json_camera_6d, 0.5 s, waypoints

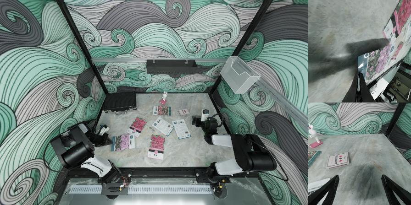R 374 123 831, 4 -43 90, 100 3 -3, 90. L -320 297 741, 55 49 68, 82 -46 -33, 2. Camera 795, 0 -64 -77
{"right": {"position": [0.374, 0.123, 0.831], "rotation": [0.011, -0.903, -0.430, 0.999, 0.028, -0.034], "gripper": 0.090}, "left": {"position": [-0.320, 0.297, 0.741], "rotation": [-0.143, -0.740, 0.657, 0.824, -0.457, -0.335], "gripper": 0.002}}

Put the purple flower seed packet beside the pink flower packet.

{"right": {"position": [0.374, 0.123, 0.831], "rotation": [0.011, -0.903, -0.430, 0.999, 0.028, -0.034], "gripper": 0.090}, "left": {"position": [-0.322, 0.291, 0.738], "rotation": [-0.144, -0.753, 0.642, 0.832, -0.444, -0.333], "gripper": 0.000}}
